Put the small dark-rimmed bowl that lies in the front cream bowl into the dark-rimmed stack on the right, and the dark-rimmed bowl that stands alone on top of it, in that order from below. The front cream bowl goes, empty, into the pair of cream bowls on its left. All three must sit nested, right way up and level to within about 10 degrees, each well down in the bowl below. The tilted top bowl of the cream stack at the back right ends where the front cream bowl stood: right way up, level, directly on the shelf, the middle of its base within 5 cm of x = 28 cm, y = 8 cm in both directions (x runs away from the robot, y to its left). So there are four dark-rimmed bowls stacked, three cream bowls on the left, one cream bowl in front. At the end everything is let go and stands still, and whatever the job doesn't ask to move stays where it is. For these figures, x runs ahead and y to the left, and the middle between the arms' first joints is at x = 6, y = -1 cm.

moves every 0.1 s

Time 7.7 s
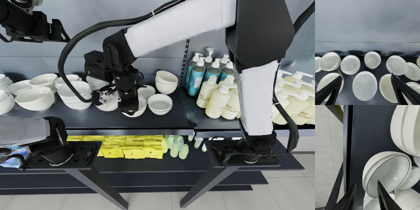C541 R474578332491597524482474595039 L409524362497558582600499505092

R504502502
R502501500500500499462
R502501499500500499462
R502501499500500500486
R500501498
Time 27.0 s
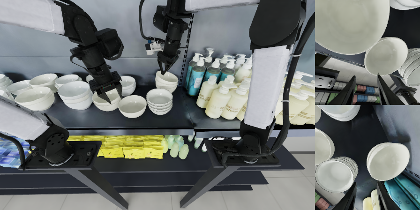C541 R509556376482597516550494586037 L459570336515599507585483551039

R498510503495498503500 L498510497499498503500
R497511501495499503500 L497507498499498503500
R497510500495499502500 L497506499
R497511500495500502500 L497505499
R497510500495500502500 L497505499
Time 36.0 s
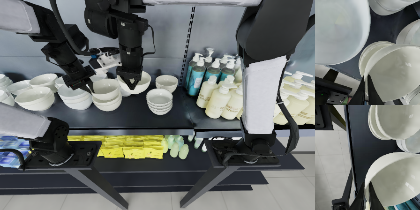C541 R477554333485598515499484599006 L431570348508598521575481563003

R491556475497492488495 L500520493496500500499
R499564481498492487495 L500516493496500500499
R506568485498492485495 L500515493496500500499
R511569489498493485495 L500514493496500500499
R512569491498493486495 L500514493496500500499
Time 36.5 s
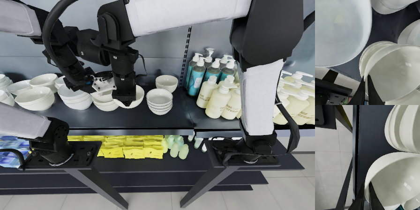C541 R472569328486598516489482598006 L431571347508598520575481563003

R513562493497495487495 L500514493496500500526
R514554493497497488495 L500511494497500500526
R513542493496499489495 L500508496497500500517
R512533493496500490495 L499507496
R511530493496500490495 L498496497
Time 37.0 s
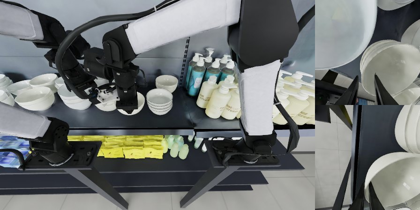C541 R473577328488598516485482597006 L432574346508598519575482563028

R512529493496500490495 L497487497
R511529493496500490522 L491472500499500500540
R511529493496500490522 L486458510503500500540
R511526493496500492516 L488464513505501500540
R509520493497500493500 L486468514504502500526
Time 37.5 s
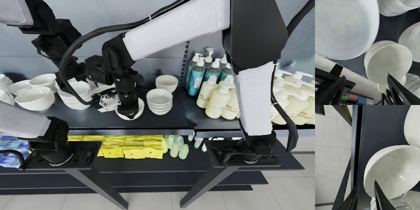C541 R475582328494599515484484597027 L428565345508598516574483565084

R506511494497500496500 L481469512502502500514
R503498495 L476465516503502500500
R502487495 L475465517503503500500
R501472495499500501540 L474467516503504500500
R498457495500500504540 L474468517503504501500
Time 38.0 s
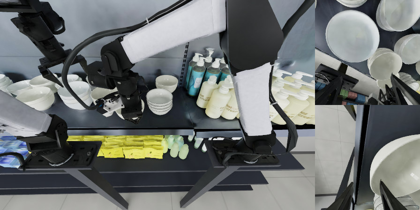C541 R479582326502599513482488598057 L418554350509598515573483567092

R495449496501501507540 L483476512503505501500
R495449497501501509526 L492485508503505501500
R496450497501501510514 L497491504502504500500
R495453498501501510500 L498492503
R494462499501501509500 L498492503
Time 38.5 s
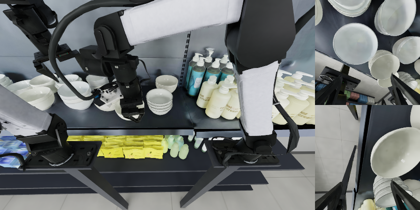C541 R481571324503599513481488598091 L415551352509598516575483564092

R494466499501502509500 L498491503
R496468498501502508500 L498493503
R497467498501501508500 L498496501
R496466498501501509500
R496466499501501510500
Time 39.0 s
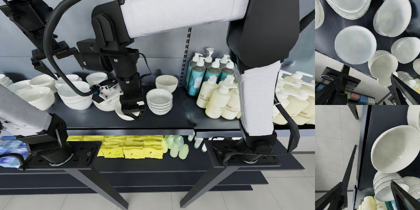C541 R482568324504599513482488598091 L415550352509598517576482563092

R496467499501501509500
R496467499501501509500
R495470499501501509500
R495473499501501509500
R495475499501501509500
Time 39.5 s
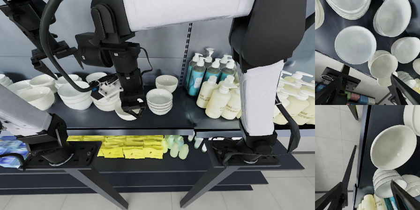C541 R482565323503599513482488598091 L415549352509598517576482563092

R495476499501501508500
R495477499501501508500
R495477499501502508500
R496480500501501507500
R497487500500501505500
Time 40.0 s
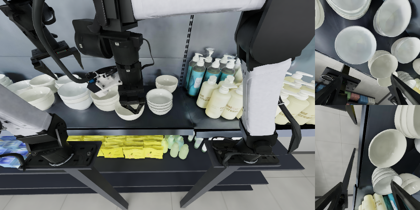C541 R481559323496599514483485597091 L415549352509598517576482563092

R499496500
hold
R500503500
R500503500
R501502500
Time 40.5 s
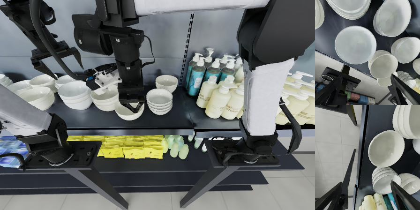C541 R481558323495599514484486598091 L415549352509598517576482563092

R501502501
R501502501
R500502501
R500502501
R500502500
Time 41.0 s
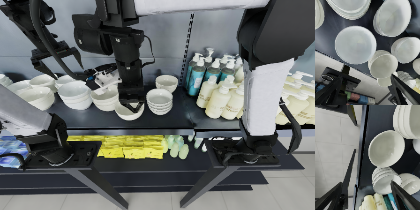C541 R481558323495599514484486598091 L415549352509598517576482563092

R500502500
R500502500
R500502500
R500502500
R500502500
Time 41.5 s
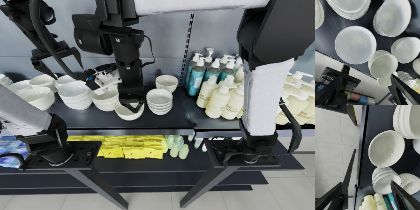C541 R481558323495599514484486598091 L415549352509598517576482563092

R500502500
R500502500
R500502500
R500502500
R501502500
done
